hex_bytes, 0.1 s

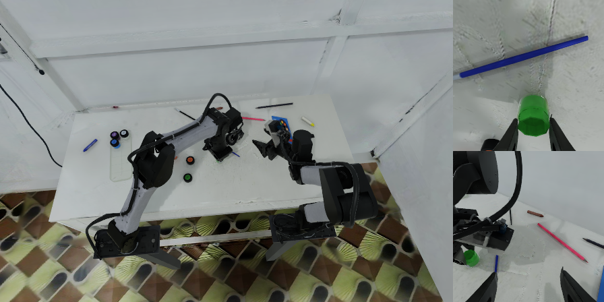R 113 837 515, -68 27 68, 71 1 71, 63. L -51 925 478, -2 100 -2, 61 0 -79, 29. Camera 959, -2 88 48, 100 2 0

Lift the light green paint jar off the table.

8008008008008008004E18077FC8077FF80C7FFC88
